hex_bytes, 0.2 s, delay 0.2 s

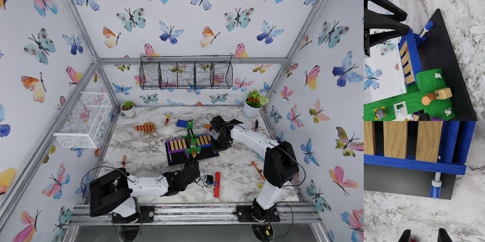R 199 791 425, -9 99 5, 95 7 29, 26. L 76 770 339, 46 48 75, -16 87 -46, 0. Camera 881, 0 78 63, 100 0 0

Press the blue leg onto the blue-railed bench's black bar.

7ED80584F7FC7F580BBC9800800800800800800FFF
